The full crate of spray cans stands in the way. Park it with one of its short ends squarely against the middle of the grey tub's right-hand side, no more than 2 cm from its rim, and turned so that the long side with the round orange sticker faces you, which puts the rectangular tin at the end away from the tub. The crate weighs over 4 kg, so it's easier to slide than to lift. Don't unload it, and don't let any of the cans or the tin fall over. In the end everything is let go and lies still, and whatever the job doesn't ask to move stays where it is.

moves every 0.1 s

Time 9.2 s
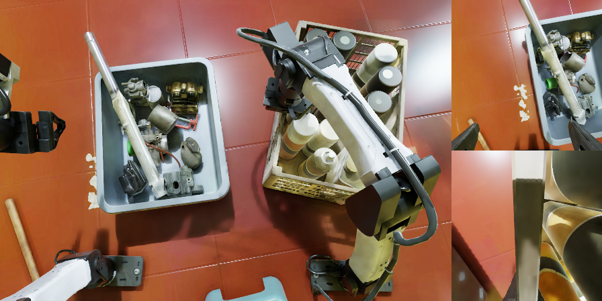C575 R532665321505599512597498477006 L411623296503588547600500494092

R495478500506489502495
R491471500509482502495
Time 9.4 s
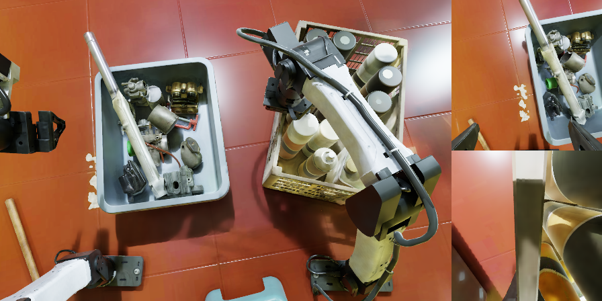C575 R532665321505599512598498478006 L411623296503588547600500494092

R488463500511475503495
R484457499513469504495
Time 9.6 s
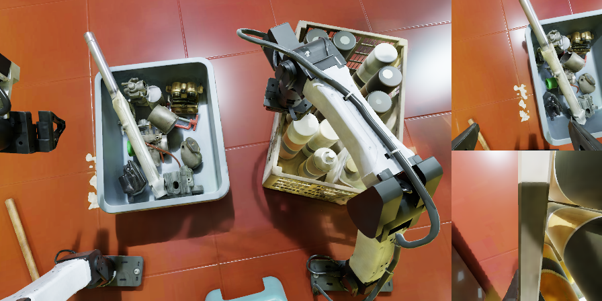C575 R532665321505599513598498480006 L411623296503588547600500494092

R479451498515463504494
R474448492516457505494
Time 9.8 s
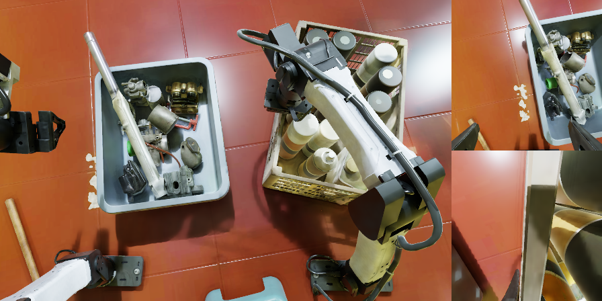C575 R532665320504599514599498484007 L411623296503588547600500494092

R470446487517452505494
R470446478517450505493
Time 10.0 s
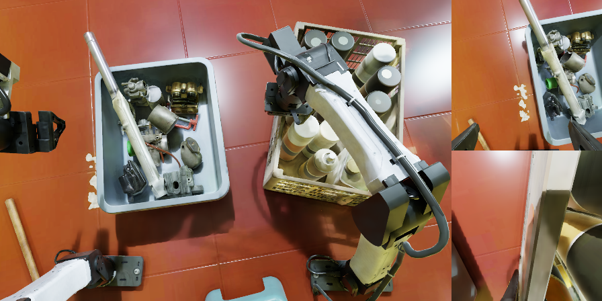C575 R532665318503599515600498493009 L411623296503588547600500494092

R471446472517448505492
R472446471517448507492
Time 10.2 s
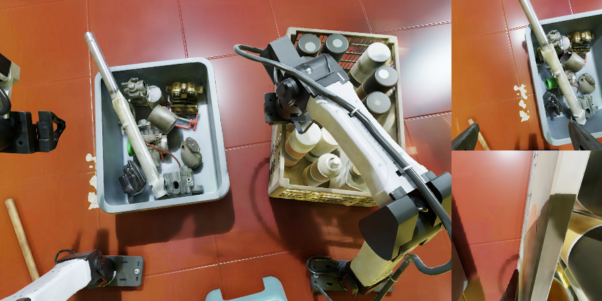C575 R531665313502599515600497506009 L411623296503588547600500494092

R472446472517447508492
R473447473517447509491
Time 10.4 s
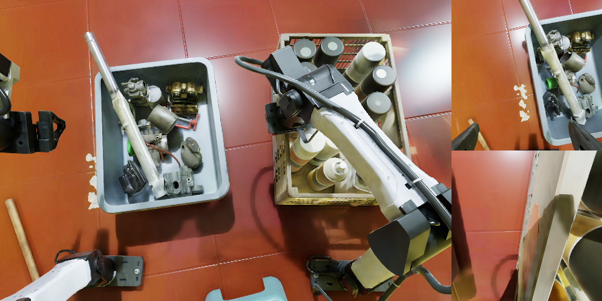C575 R532665308501599515599497516010 L411623296503588547600500494092

R472448473517446510491
R472449474517444510490
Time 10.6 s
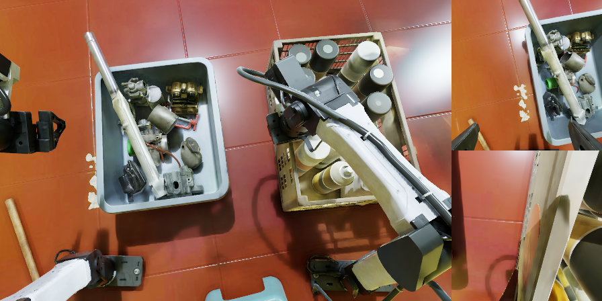C575 R532665303499599515596497527010 L411623296503588547600500494092

R472450475517443511490
R477451479517443511490
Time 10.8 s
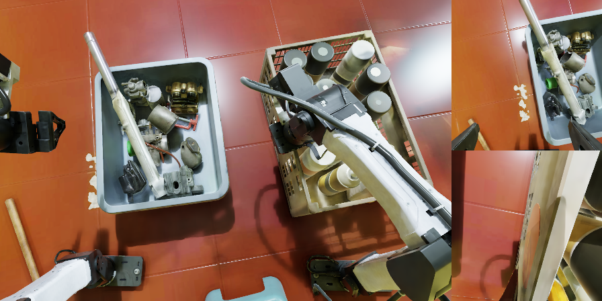C575 R534664299498599514593497538010 L411623296503588547600500494092

R482453483518443512490
R483453483517442513490
